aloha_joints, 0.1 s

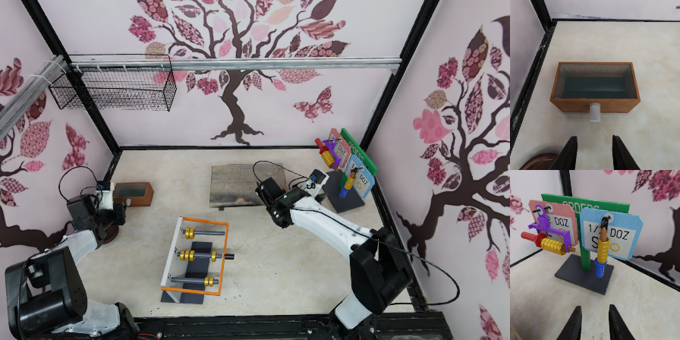R joints 35 92 68 -54 72 76, 339 -266 217, 59 -75 -30, -78 -62 1, 26. L joints 22 84 38 9 18 13, 380 412 103, 82 2 -58, 2 -100 -1, 33. Camera -124 -51 889, 64 -2 -77, -2 -100 0
[0.387, 1.467, 0.658, 0.165, 0.313, 0.229, 0.35, 0.613, 1.599, 1.189, -0.945, 1.258, 1.333, 0.28]

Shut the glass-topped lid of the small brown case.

done
